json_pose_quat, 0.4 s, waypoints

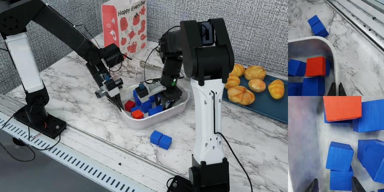R 251 -51 51, -19 10 -98, 56 83 -3, 43. L 158 64 64, -25 -74 -63, -83 50 -26, 6. Camera -366 -326 658, 67 38 -64, 49 -87 0
{"right": {"position": [0.251, -0.051, 0.051], "rotation": [0.107, -0.293, -0.950, -0.018], "gripper": 0.043}, "left": {"position": [0.158, 0.064, 0.064], "rotation": [0.303, 0.395, -0.811, 0.308], "gripper": 0.006}}

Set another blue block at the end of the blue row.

{"right": {"position": [0.261, -0.042, 0.033], "rotation": [0.095, -0.304, -0.947, -0.040], "gripper": 0.044}, "left": {"gripper": 0.001}}
